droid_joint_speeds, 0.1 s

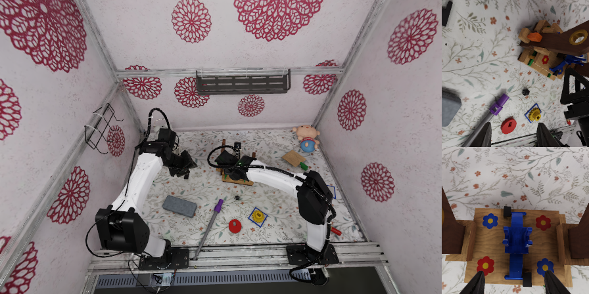R joints 50 112 90 -43 35 51, 368 -16 149, 68 -11 -73, -16 -99 0, 51. L joints -8 86 81 -66 25 -34, 310 189 223, 26 -46 -85, 29 -80 52, 41. Camera -133 65 891, 64 -1 -77, -3 -100 -1

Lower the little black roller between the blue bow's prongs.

[0.17, -0.20, -0.58, 0.43, -0.05, -0.09, 0.36, 0.00, 0.00, 0.00, 0.00, 0.00, 0.00, 0.59]
